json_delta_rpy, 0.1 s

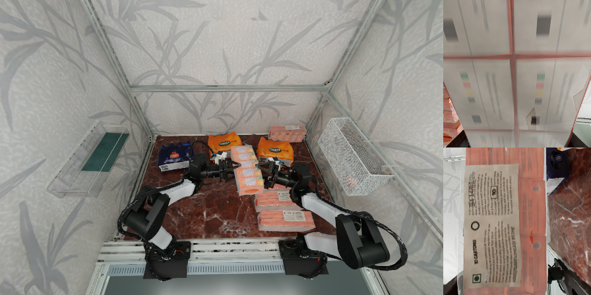R 281 -106 235, 33 94 -3, -9 -1 -100, 93. L 289 -18 244, 9 -100 -5, 6 -4 100, 70. Camera -116 57 901, 64 0 -77, -1 -100 -1

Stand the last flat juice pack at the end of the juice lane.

{"right": {"position": {"x": 0.9, "y": 2.3, "z": 0.0}, "rotation": {"roll": 0.0, "pitch": 0.1, "yaw": -0.1}}, "left": {"position": {"x": 0.0, "y": 0.0, "z": -0.7}, "grip": 0.62}}
